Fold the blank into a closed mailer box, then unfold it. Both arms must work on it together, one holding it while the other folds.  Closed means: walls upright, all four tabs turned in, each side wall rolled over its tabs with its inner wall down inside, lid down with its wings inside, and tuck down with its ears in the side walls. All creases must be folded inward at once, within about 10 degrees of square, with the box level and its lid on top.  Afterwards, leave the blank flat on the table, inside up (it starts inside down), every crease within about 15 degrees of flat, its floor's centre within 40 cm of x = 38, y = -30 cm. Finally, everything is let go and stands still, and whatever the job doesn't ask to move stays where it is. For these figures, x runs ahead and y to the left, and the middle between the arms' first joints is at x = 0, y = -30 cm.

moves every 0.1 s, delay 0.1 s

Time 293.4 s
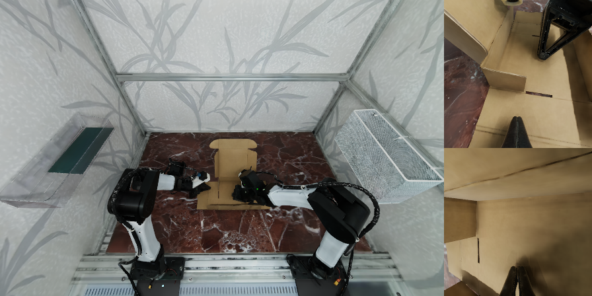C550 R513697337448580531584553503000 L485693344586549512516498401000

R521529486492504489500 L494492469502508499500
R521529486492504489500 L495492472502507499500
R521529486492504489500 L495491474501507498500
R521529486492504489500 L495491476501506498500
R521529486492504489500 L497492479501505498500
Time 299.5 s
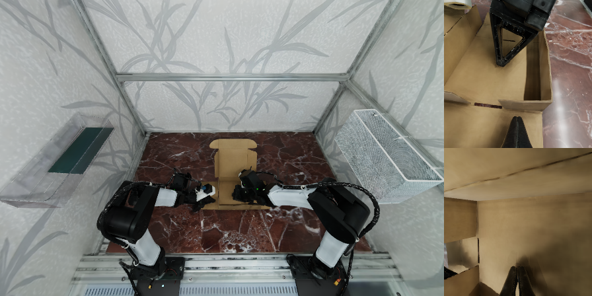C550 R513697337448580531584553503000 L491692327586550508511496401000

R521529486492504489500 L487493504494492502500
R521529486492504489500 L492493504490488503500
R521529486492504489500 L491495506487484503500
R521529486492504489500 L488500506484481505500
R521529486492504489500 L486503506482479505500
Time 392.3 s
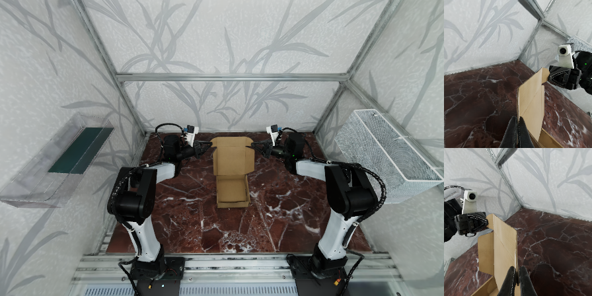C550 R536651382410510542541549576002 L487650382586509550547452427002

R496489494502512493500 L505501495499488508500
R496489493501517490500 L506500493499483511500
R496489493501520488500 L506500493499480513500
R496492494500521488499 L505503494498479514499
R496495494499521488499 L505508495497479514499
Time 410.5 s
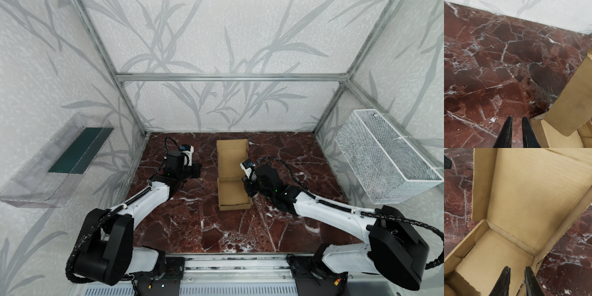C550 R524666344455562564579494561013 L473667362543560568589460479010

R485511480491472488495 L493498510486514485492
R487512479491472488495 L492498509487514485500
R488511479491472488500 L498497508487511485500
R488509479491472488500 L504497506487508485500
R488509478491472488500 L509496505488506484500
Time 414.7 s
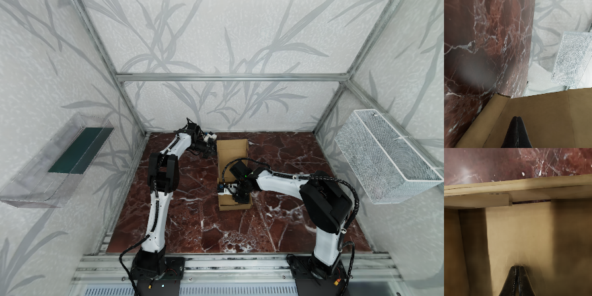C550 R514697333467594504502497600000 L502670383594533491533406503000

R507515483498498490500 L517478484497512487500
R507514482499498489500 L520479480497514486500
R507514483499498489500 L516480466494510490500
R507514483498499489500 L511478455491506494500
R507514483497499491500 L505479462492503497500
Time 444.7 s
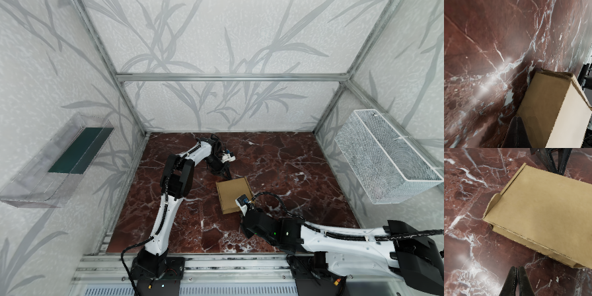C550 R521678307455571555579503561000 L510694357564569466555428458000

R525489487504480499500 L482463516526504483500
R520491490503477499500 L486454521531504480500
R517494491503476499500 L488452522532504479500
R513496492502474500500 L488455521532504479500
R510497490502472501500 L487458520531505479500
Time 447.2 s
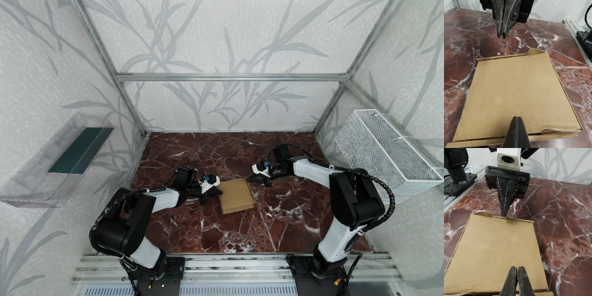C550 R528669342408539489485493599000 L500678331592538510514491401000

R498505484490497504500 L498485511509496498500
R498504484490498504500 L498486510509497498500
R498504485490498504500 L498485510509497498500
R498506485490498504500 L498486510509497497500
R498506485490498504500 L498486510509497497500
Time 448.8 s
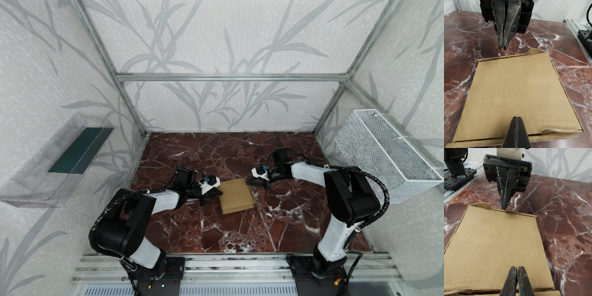C550 R528675341408538489485491598000 L500678330592538511515494401000

R498498484488498503500 L498488509506497498500
R498498484488498503500 L498488509506497498500
R498498485488498503500 L498488508506497498500
R498498484488498503500 L498488508506498498500
R498498484488498503500 L498488508506498498500
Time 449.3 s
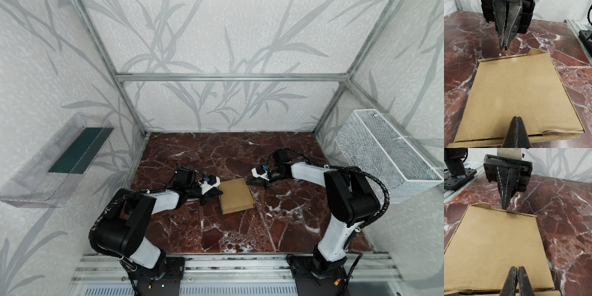C550 R528675341408538489485491598000 L500678331592538512515494401000

R498498485488498503500 L498488508506498498500
R498498484488498503500 L498488508506498498500
R498498485488498503500 L498488508506498498500
R498498485488498503500 L498488508506498498500
R498498484488498503500 L498489507506498498500
R498497485489498503500 L499492506504498498500
R498497485489498503500 L498496504
R498497484488498503500 L498499502
R498497484488498503500 L498500502
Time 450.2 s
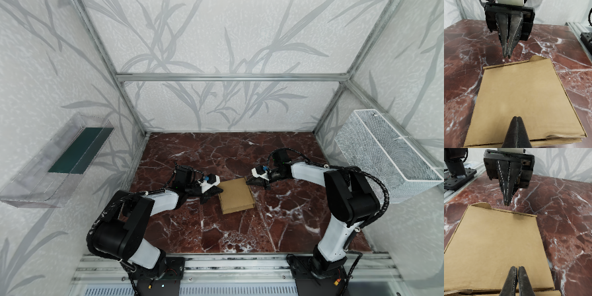C550 R528675341408538489485491598000 L500675332593535514516499401000

R498497484488498503500 L498500502
R497495481489497496514 L500501506494500505500
R495493477490497489508 L502502509488500510500
R495490476493497483509 L505503513483501515500
R494487475496497479500 L505508512479501517500
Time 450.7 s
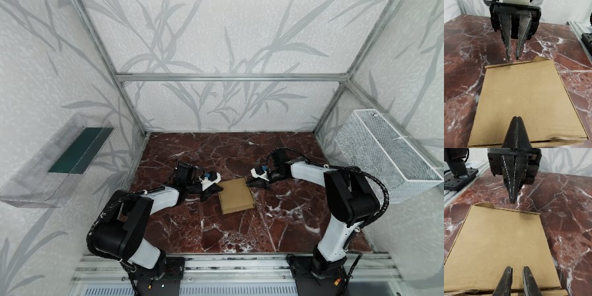C550 R528675340409540488485496599009 L500674334592538513516495401000

R495484476498497476510 L504518505474502520500
R498486477497498475507 L501524500471502521500
R500490476496499473510 L500522498471502521500
R502492474496500473507 L500519497471503521500
R503496473496500476509 L500518496471503521500
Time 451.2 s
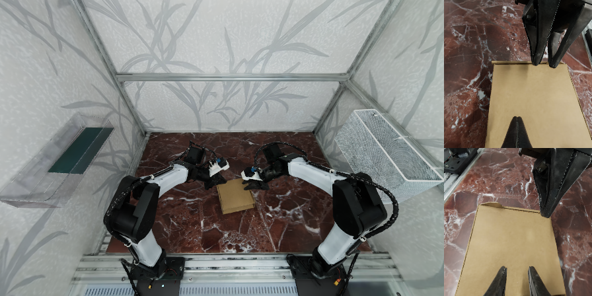C550 R524671335425564486479497598022 L504673343582558500517476405000

R504498474496501480505 L500517495471503521500
R505501476496501483507 L499516493471503521500
R505500477496501485505 L498515493471503521500
R503499477497501486508 L495517489477502517500
R502497477498501487506 L493519484483502512500
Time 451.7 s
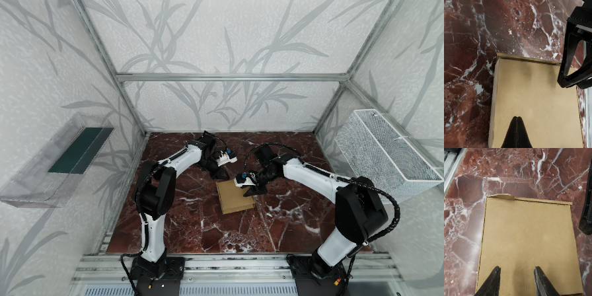C550 R523673329440579486479501598034 L508675348568571482522456413000

R501496477498501488508 L492521481488501508500
R502497476498501488506 L495520486491501505500
R504498480497501490500 L497523489493501504500
R506499484497501493500 L497525491493501503500
R507499487497501495500 L498526492494501503500
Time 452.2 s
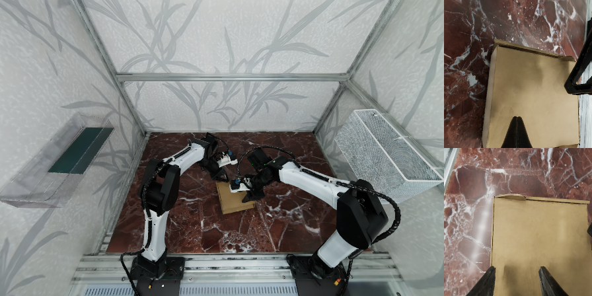C550 R521675325449585487479502598043 L507679346563573475525451417000

R507499488497500496500 L498526493495501502500
R506500487497500497500 L496524493495500504500
R505500487496500497500 L494522494495500505500
R505500486496500498500 L493521495495500505500
R504499488497499498500 L492521494494499506500
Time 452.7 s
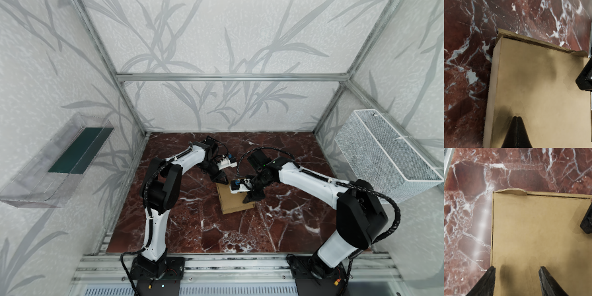C550 R522676325451586487480503598043 L506683345562574475526451417000

R504500487497499498500 L491521493494499507500
R504500488497499498500 L490522493494499507500
R504500488497499498500 L490522493494499507500
R504499488497499498500 L491521492494499507500
R504498488497499498500 L492520492494499506500
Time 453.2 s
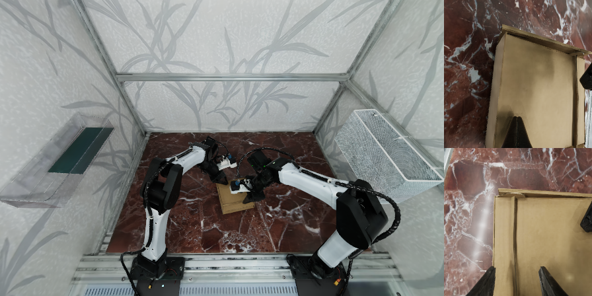C550 R522677325451586488480503598043 L506684346561575475527451417000

R504498488496499498500 L492519492494499506500
R504498487496499498500 L492518492494499506500
R504498487496499498500 L492517492493500506500
R504498487496499498500 L492517492494500506500
R504498487496499498500 L492517492494500506500
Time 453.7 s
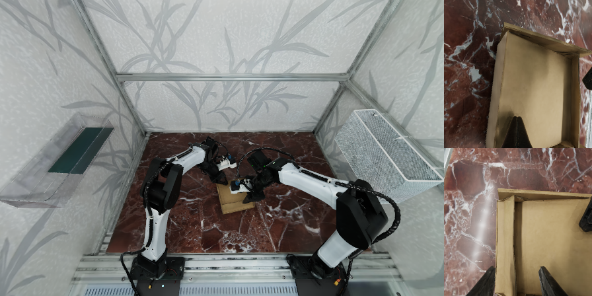C550 R522677325451586488480503598043 L506685346561576476527451417000

R504498487496499498500 L492517493494499505500
R503498488497499498500 L492517493494499505500
R503497490497499498500 L492517493494500506500
R502497493 L493517491494500506500
R502497496 L492517492494500506500
R501497497 L492517493494499506500
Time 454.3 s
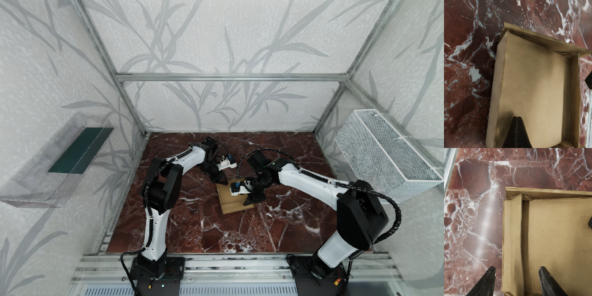C550 R523677322452587485479505598043 L506685346561576476527451417000

R500497498 L492517493494499506500
R500497498 L492517493494500506500
R500497498 L492517492494500506500
R500497498 L492517492494500506500
R500497498 L492517493494500505500
R500497498 L492517493494499505500
R500497499 L492517493494500505500
R500497500 L493517492494500506500
R500497500 L493517492494500506500
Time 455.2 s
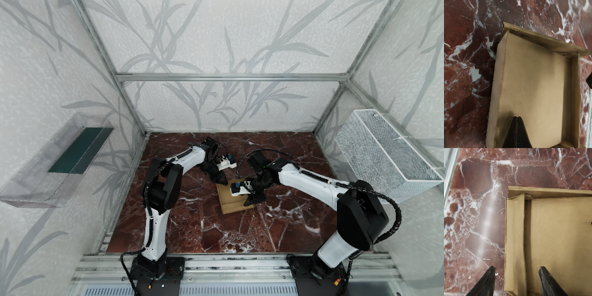C550 R523677322453587484479506598043 L506685346561576476527451417000

R499497501 L493517492494500505500
R499497501 L492517493494499505500
R499498501 L492517493494500505500
R499498501 L492517492494500506500
R499504501 L492517492494500506500
R498511501 L493517492494500506500
R498516501 L492517493494500505500
R498519501 L492517493494500505500
R497517503 L492517493494500505500
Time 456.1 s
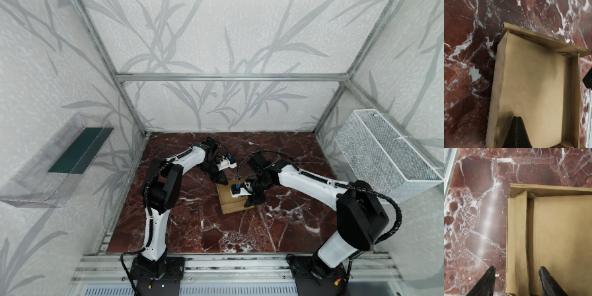C550 R523679321453587484479507598043 L506685346561576476527451417000

R497517503501501501493 L493517492494500505500
R497517503500501501493 L493517492494500505500
R498516502 L493517492494500505500
R498515503 L493517492494500505500
R498517502 L493517492494500505500
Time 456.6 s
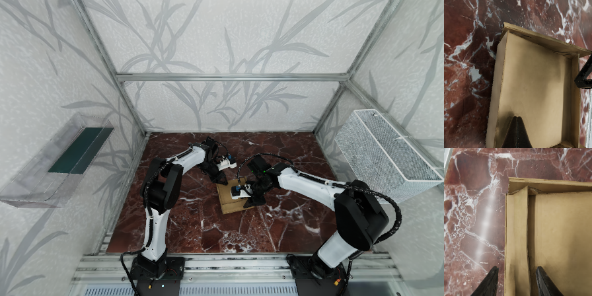C550 R523682321452587485480505598037 L506685346561576476527451417000

R499517501 L494516492494500505500
R499515500499500499482 L494516492494500505500
R499512500499500499482 L494516492494500505500
R499511500499500499491 L493516493494500505500
R499511500 L493516493494500505500
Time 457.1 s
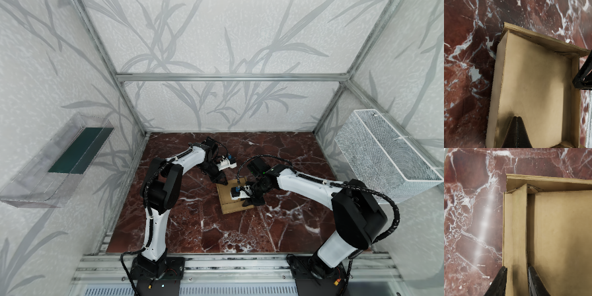C550 R523684321452586486480505598020 L506685346561576476527451417000

R500511500 L493516493494500505500
R500511500 L494516492495500505500
R500511500 L493516493495500505500
R500511500 L493516493495500505500
R500511500 L493516493495500505500
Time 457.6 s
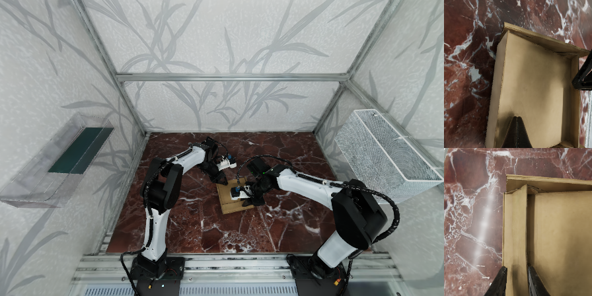C550 R523684321452586486480504598020 L506685346561575475527451417000

R501509500 L494516492495500505500
R500505501 L494516493495500505500
L493516493495500505500
L493516493495500505500
L493516493495500505500
R500500501500500500489 L493516493495500505500
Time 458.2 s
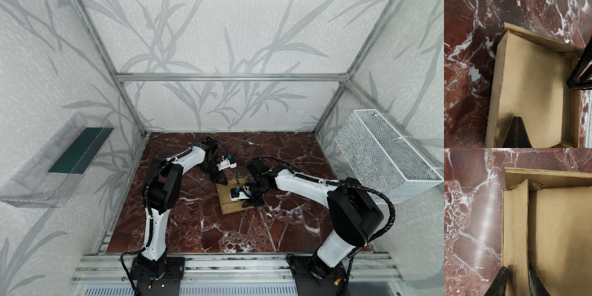C550 R523686321453587485480506598020 L506685346561575475527451417000

R500500501500500500489 L493516493495500505500
R501500499500500500493 L493516493495500505500
R501499499 L493516493495500505500
R501499497 L493516493495500505500
R501499495 L494516493495500505500
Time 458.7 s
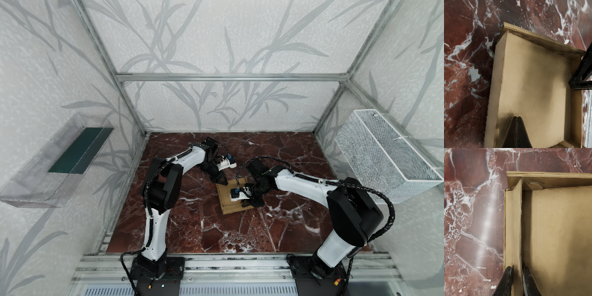C550 R523686320453587484480508598009 L506685346561575475527451417000

R502499492502500501491 L493516493495500505500
R502499490503500500492 L493516493495500505500
R501498495505500501500 L493516494495500505500
R501497496505500500500 L494516494495500505500
R502497495504500500500 L494516494495500505500
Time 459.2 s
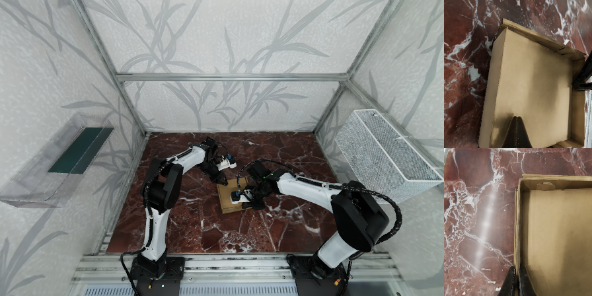C550 R523687318452586485480506598002 L505685345561575475527450418000

R502496493504500500498 L494516494496500505500
R503496492504500500498 L493516494496500505500
R503496492 L493516494496500505500
R503496493 L493516494496500505500
R503496493 L493516494496500505500
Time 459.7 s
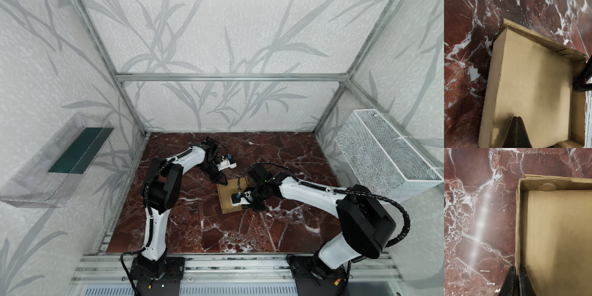C550 R523687317451587490480500598002 L505685345561575475527450418000

R503496493 L493516494496500505500
R503496493 L493516494496500505500
R503496493 L494516494496500505500
R503496494 L494516494496500505500
R503496494 L493516494496500505500
R503497494 L493516495496500505500
R503498494 L493516495496500505500
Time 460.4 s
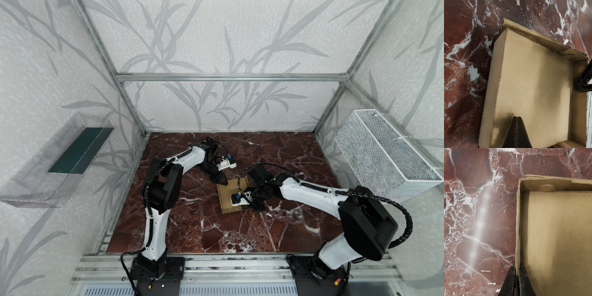C550 R523686317451587491481499598002 L505685345561575475527450418000

R503498495 L493516494496500505500
R503498494 L494516494496500505500
R504498495 L494516494496500505500
R503498495 L493516494496500505500
R503498495 L493516495496500505500
R503498495 L493516495496500505500
R503498495 L494516494496500505500
R503498495 L494516494496500505500
R503498495 L493516494496500505500
R503499495 L493516495496500505500
R503500495 L493516495496500506500
R503501496 L493516494496500506500
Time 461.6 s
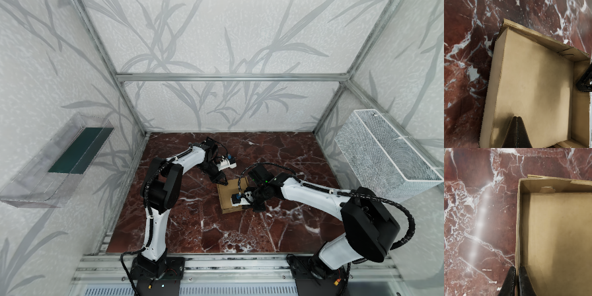C550 R523685316451587492481498598002 L506685345562575475527450418000

R502502496 L493516495496500506500
R502502496 L493516495496500506500
R502502496 L493516495496500506500
R502502497495499499499 L493516495496500506500
R502502498492499498499 L493516495496500506500
R501502499489499498499 L493516495496500506500
R501504501488499498499 L493515496497500506500
R501506501487499498499 L493515496497500506500
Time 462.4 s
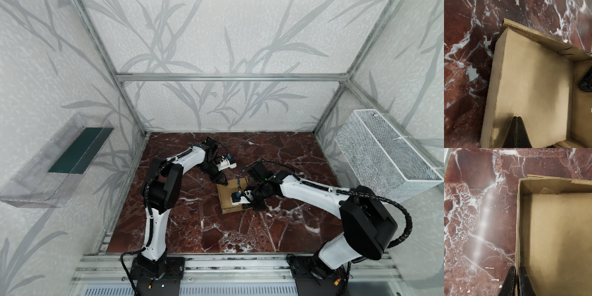C550 R523684316452587487481503598002 L506685345562574474527449418000

R501506501487499498499 L493515496497500506500
R501506501487499498499 L493515496497500506500
R501506501488499498499 L493515495497500506500
R501506500491499499499 L493515496497500506500
R501506500494499499499 L493515496497500506500
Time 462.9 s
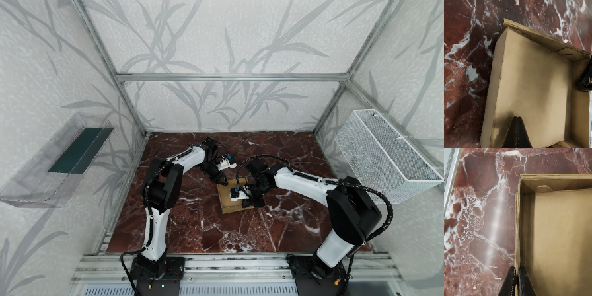C550 R523684317454585476481516597002 L506685345562574474527449418000

R501505499496499499499 L493515496497500506500
R501505499496499500499 L493515496497500506500
R501505499496499500499 L493515496497500506500
R501506499496499500499 L493515496497500506500
R501506499496499500499 L493515496497500506500
R501506499496499500499 L493515496497500506500
R501506499496499500499 L493515496497500506500
R501506499496499500499 L493515496497500506500
R501505499497499500499 L493515496497500506500
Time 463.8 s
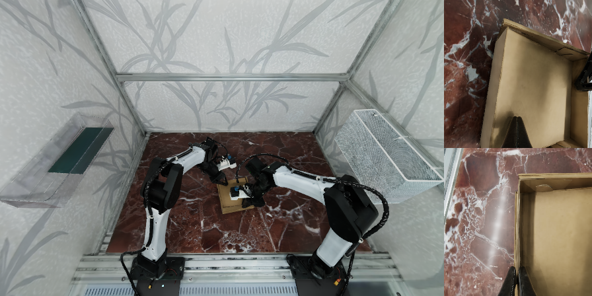C550 R523685318454585474481519596002 L506685345562574474527449418000

R501502499 L492515496497500506500
L492515496497500506500
L492515496497500506500
L492515496497500506500
R499499500499501500514 L492515496497500506500
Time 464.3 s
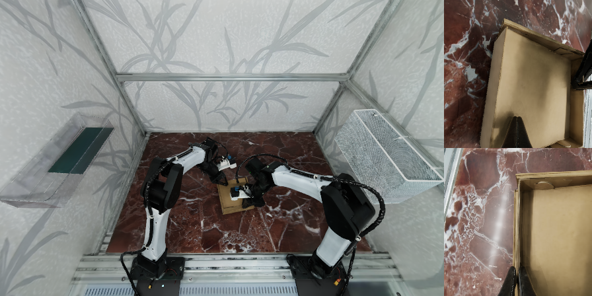C550 R524686318454585473480520596002 L506685345562574474527449419000

R498499500499501500512 L492515496497500506500
R497500502499501500521 L493515496498500506500
R493499508502501501512 L493515496498500506500
R492488514504501502511 L492515497497500506500
R491477519506501502505 L492515497498500506500
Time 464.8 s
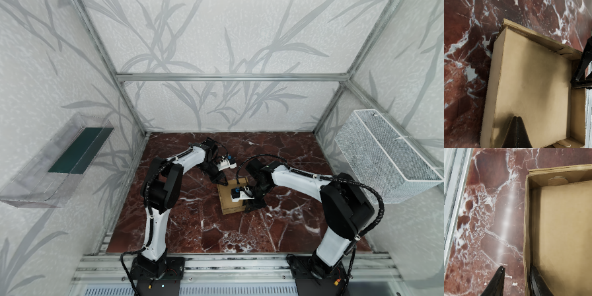C550 R525686314456584467480527594024 L506685345562574474527448419000

R491471520507501503500 L492515497498500506500
R493470519507501503500 L493515496498500506500
R495472515506501502500 L492515497498500506500
R495471515506501502500 L492515497498500506500
R498475518509503509496 L492515497498500506500
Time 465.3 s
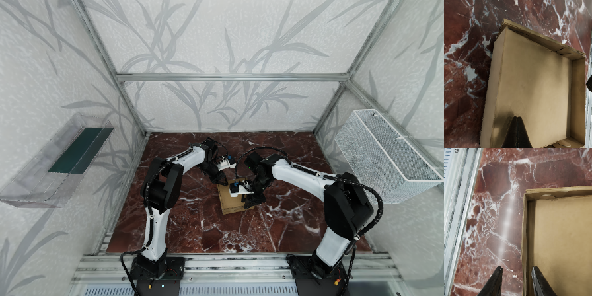C550 R523677317457584466479527594029 L506685345562574474527448419000

R503481520511505515500 L492515497498500506500
R506484521512507520492 L492515497498500506500
R503484524514507524494 L492515497498500506500
R498487529515505528490 L492515497498500506500
R497490533515503530493 L492515497498500506500
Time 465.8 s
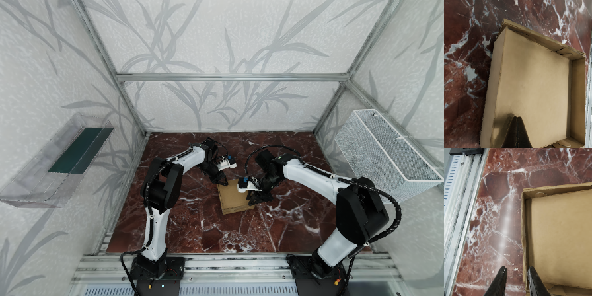C550 R528673318444578470483524595019 L506685345562574474527448419000

R497493536515502532491 L493515497498500506500
R497493536515502532494 L493515496498500506500
R498496535514501532489 L492515497498500506500
R499498533513501531493 L492515497498500506500
R497503528512501526500 L492515497498500506500
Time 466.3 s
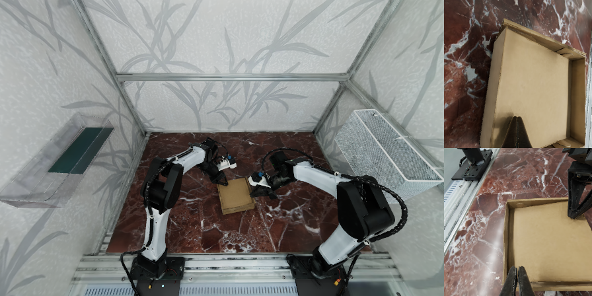C550 R532674326421556478483514597000 L506685345562574474527448419000

R495507522511500522500 L492515497498500506500
R493510518511500518500 L492515497498500506500
R493512518510500516500 L492515497498500506500
R495513515510501512500 L493515496498500506500
R497512515510501508500 L493515497498500506500
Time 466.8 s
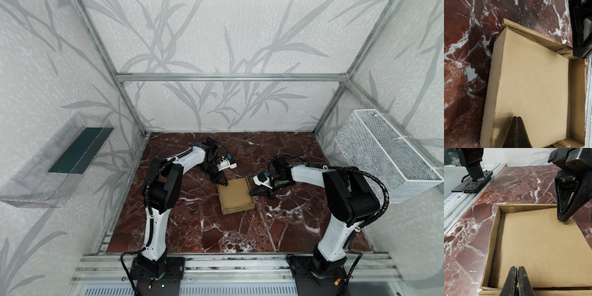C550 R531680330410538479481510598000 L506685345562574474527448419000

R498510513510501506500 L492515497498500506500
R498511513510501503500 L492516497498500506500
R499512512509501502500 L492516497498500506500
R501513511508501500500 L492516497498500506500
R502513511508502498500 L492515497498500506500
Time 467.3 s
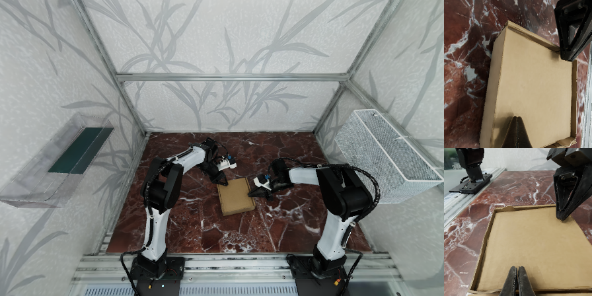C550 R530683330408534479480507598000 L506685345562574474527448419000

R503515510508502495500 L492516497498500506500
R504517510508502494500 L492516497498500506500
R504517510507502493500 L492516497498500506500
R504517510507502493500 L492516497498500506500
R504517510507503493500 L493515497498500506500
R504517510507503493500 L493516497498500506500
R504517510507503493500 L492515497498500506500
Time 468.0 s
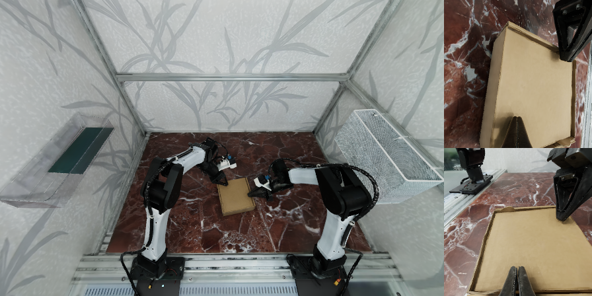C550 R530683330408532479480506598000 L506685345562574473527448419000

R504516510507502493500 L492516497498500506500
R504516510506502493500 L492516497498500506500
R504517510506503492500 L492515497498500506500
R504517510506503492500 L492516497498500506500
R504517510506503492500 L492515497498500506500
R504517510506503492500 L493516497498500506500
R504517510506503492500 L492516497498500506500
R504517510506502492500 L492515497498500506500
R504517510506502492500 L496503498498501502500
R504517510506503492500 L501491499499502499500
R504517510506503492500 L501485499
R504517510506503492500 L501479499
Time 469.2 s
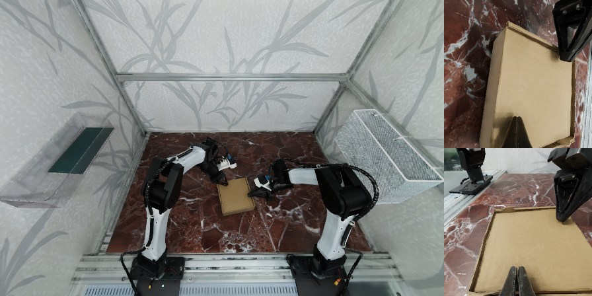C550 R530683330407531479480506598000 L506685345561574473527448419000

R504517510507502492500 L501473500
R504516510507502493500 L503468501501501497500
R504509510506502494500 L503472495507501492500
R503501509506502495500 L502477488514500488500
R503493509506501496500 L502478483520500484500
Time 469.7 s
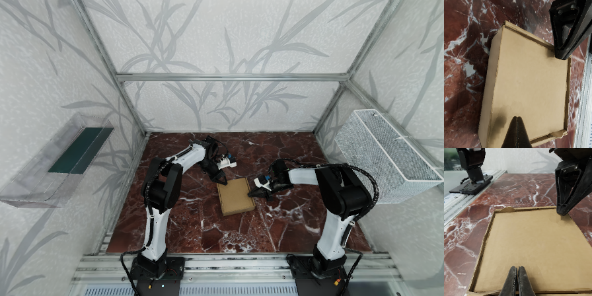C550 R530683330407531479480505598000 L504683343559575472528448419000

R503486509506501498500 L506472489526499480500
R502484509507501498500 L511469497529499478500
R502483509509501499500 L512470500529499477500
R501483510510501499500 L513471499529499476500
R501485510510501499500 L513471498529500476500
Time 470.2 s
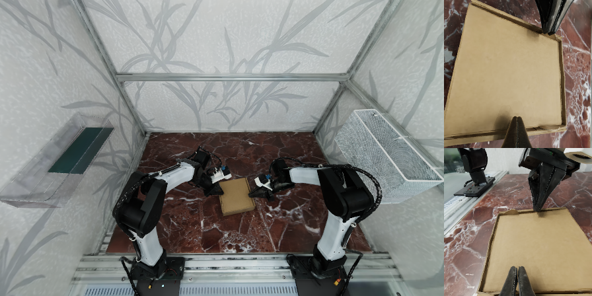C550 R531681329408532478479509597000 L500684332568572489524463410000

R502488505510501499500 L513469498530500476500
R503491501510501499500 L514466499531500476500
R504494496509502499500 L514466497531501476500
R504498492508502499500 L513466495530501477500
R504499493509502499500 L512469493525502478500
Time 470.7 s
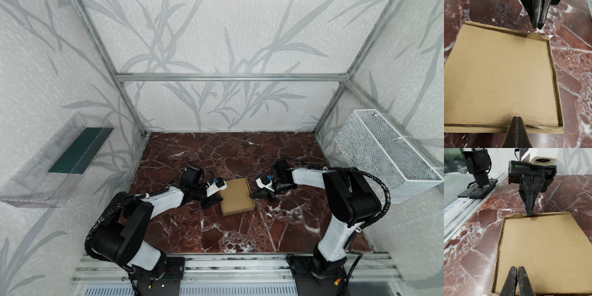C550 R532678325408532477479508597000 L500684325580560509523485404000

R503498497510502499500 L512471492519502480500
R502497502510501499500 L512472495514503483500
R500498507510501499500 L511474494511504485500
R500500510509501499500 L510475492509504486500
R500501510509502499500 L509477491509504487500
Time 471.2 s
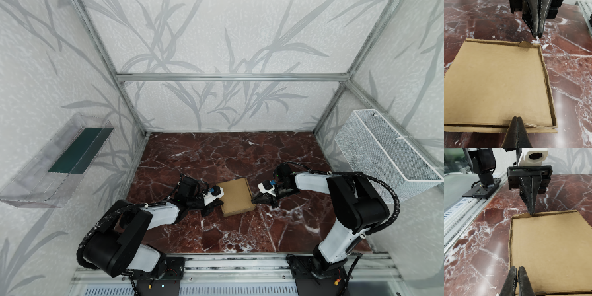C550 R533678321408532478479508597000 L500684321586547518524495403000

R500502510509502499500 L508478491508504488500
R500502510509501499500 L508478493507505489500
R500503511509501499500 L508480496507505490500
R500504511509501499500 L508482498506505491500
R499504511509501499500 L508486498506504492500
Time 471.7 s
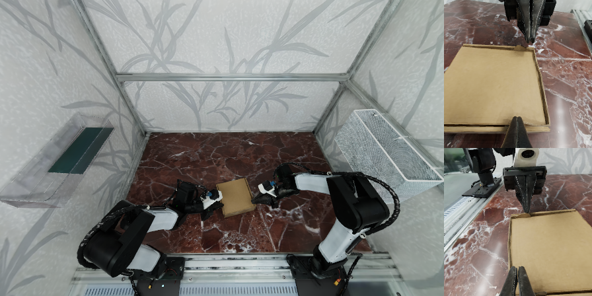C550 R533679321408532478479508598000 L501684319589542520524496403000

R499504511508502499500 L507487498505504493500
R500504510508502499500 L507486498505504494500
R500504510508502499500 L506486498505504495500
R500503510507501499500 L506486498504504495500
R500503510507501499500 L505486498504504495500
